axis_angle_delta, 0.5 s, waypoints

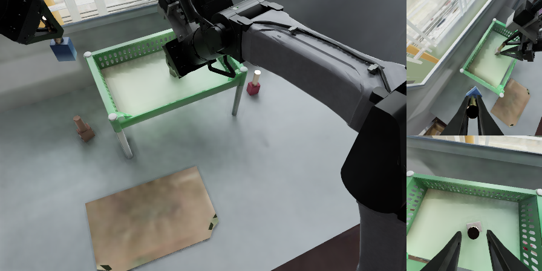R 477 -1 181, 54 37 -76, 55 -84 -1, 45. L 424 203 306, 46 -36 -81, -60 -80 1, 14. Camera 21 -6 629, 50 -6 -86, -7 -100 3

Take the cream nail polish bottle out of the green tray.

right position: 1.0 0.6 0.4; rotation: 0.58 -0.81 -0.09 1.8; gripper: 4.5
left position: 0.0 0.0 0.0; rotation: 0.30 -0.81 0.51 0.6; gripper: 0.0
